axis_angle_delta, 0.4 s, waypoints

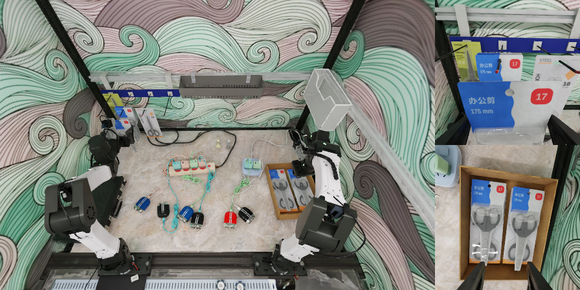R 320 -421 180, 27 -6 -96, 15 -98 11, 46. L 514 390 256, 100 -1 -5, -1 -100 2, 84. Camera -108 -69 883, 64 1 -77, 0 -100 -1

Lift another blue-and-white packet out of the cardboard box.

right position: -1.9 -0.6 -1.5; rotation: 0.51 0.73 -0.46 10.0; gripper: 4.6
left position: 0.0 0.1 0.3; rotation: 0.35 -0.86 -0.38 0.8; gripper: 7.9
